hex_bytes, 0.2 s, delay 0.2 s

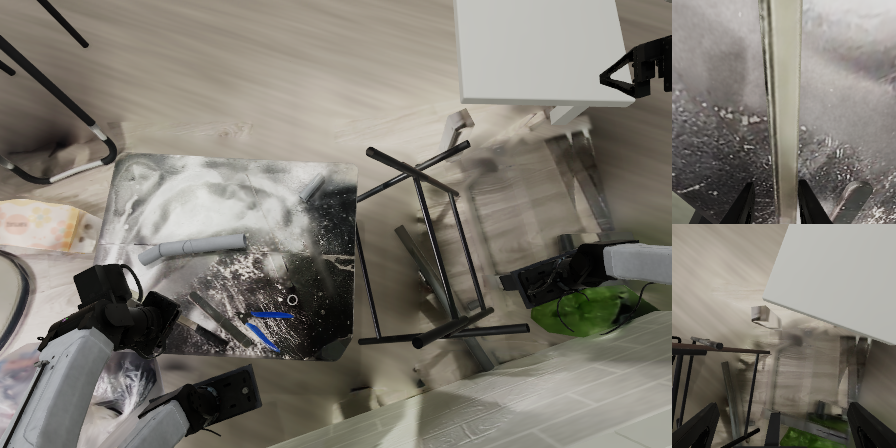R 448 429 340, -16 88 45, 95 1 32, 95. L -346 735 -35, 1 100 0, 44 0 90, 33. Camera 749, 0 97 23, 100 0 0

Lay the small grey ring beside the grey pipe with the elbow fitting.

8008008008008008000007B58387637FD80484BA6F
